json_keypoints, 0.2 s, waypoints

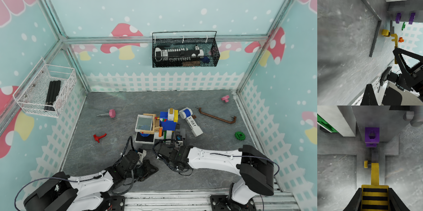R 198 -57 67, 45 -8 -89, -9 -100 4, 40. L 144 56 53, 22 -80 -55, 18 -52 83, 0. Camera -121 48 892, 63 -1 -77, -1 -100 0
{"right": {"points": [143.4, -47.6, 173.2, 200.4, -27.4, 65.4, 195.0, -86.6, 67.9]}, "left": {"points": [118.2, 152.2, 119.5, 146.2, 50.4, 61.6, 142.6, 60.8, 44.9]}}

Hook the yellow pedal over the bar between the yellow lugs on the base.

{"right": {"points": [148.8, -44.8, 170.3, 205.5, -43.1, 64.1, 204.0, -63.0, 64.8]}}
